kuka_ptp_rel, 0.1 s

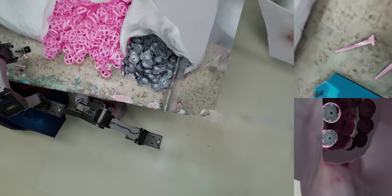R joints 82 139 64 -7 15 -11, 87 47 -170, 26 8 -96, 97 1 26, 86. L joints 44 73 60 -47 2 101, 227 527 157, 37 32 -88, -76 -45 -48, 28. Camera 17 -303 1351, 16 3 -99, 30 -95 1

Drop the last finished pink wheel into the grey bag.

R: PTP_REL {A1 0.81, A2 -5.27, A3 -2.20, A4 -2.97, A5 0.25, A6 0.95}
R: GRIP(86.0)
